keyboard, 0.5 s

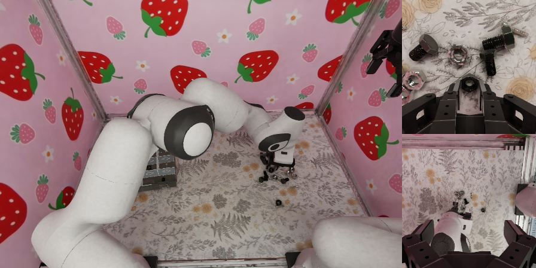R 429 347 445, 0 100 0, 3 0 -100, 85. L 287 842 514, -1 100 0, -98 -1 17, 19. Camera 866, -2 77 64, 100 2 0

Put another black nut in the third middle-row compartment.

L> a46 r70 s1 q2 x19
